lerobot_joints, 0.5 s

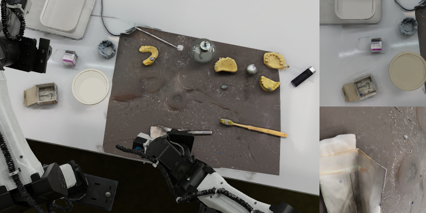R joints 64 74 26 -8 28 -40, 194 -7 45, 63 23 -74, 76 0 65, 9. L joints 34 81 102 -87 16 31, 261 339 310, 47 -1 -88, -2 -100 0, 94. Camera 4 -10 1101, 23 5 -97, 22 -98 0
{"right_j1.pos": 63.7, "right_j2.pos": 74.2, "right_j3.pos": 25.7, "right_j4.pos": -8.4, "right_j5.pos": 27.6, "right_j6.pos": -40.0, "right_grip.pos": 9, "left_j1.pos": 33.7, "left_j2.pos": 81.2, "left_j3.pos": 102.4, "left_j4.pos": -87.1, "left_j5.pos": 15.5, "left_j6.pos": 31.2, "left_grip.pos": 100}

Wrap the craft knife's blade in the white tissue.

{"right_j1.pos": 73.0, "right_j2.pos": 76.5, "right_j3.pos": 15.4, "right_j4.pos": 11.8, "right_j5.pos": 42.6, "right_j6.pos": -39.7, "right_grip.pos": 4, "left_j1.pos": 33.7, "left_j2.pos": 81.2, "left_j3.pos": 102.4, "left_j4.pos": -87.1, "left_j5.pos": 15.5, "left_j6.pos": 31.2, "left_grip.pos": 100}
